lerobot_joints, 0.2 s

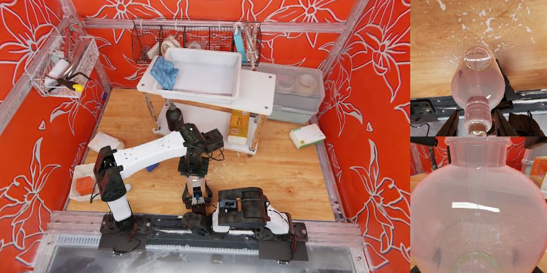R joints 91 123 38 62 80 23, 159 35 52, 98 17 -6, 17 -99 1, 74. L joints -59 101 92 -84 2 -54, 157 38 154, -6 1 -100, -8 -100 -1, 39. Camera -173 -21 932, 55 3 -84, 5 -100 0
{"right_j1.pos": 90.8, "right_j2.pos": 123.5, "right_j3.pos": 37.8, "right_j4.pos": 61.9, "right_j5.pos": 80.4, "right_j6.pos": 23.4, "right_grip.pos": 78, "left_j1.pos": -59.2, "left_j2.pos": 100.9, "left_j3.pos": 92.4, "left_j4.pos": -84.1, "left_j5.pos": 2.0, "left_j6.pos": -54.0, "left_grip.pos": 42}

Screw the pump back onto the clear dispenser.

{"right_j1.pos": 90.8, "right_j2.pos": 123.5, "right_j3.pos": 37.8, "right_j4.pos": 61.9, "right_j5.pos": 80.4, "right_j6.pos": 23.4, "right_grip.pos": 35, "left_j1.pos": -59.4, "left_j2.pos": 100.5, "left_j3.pos": 91.8, "left_j4.pos": -82.0, "left_j5.pos": -0.3, "left_j6.pos": -54.2, "left_grip.pos": 42}
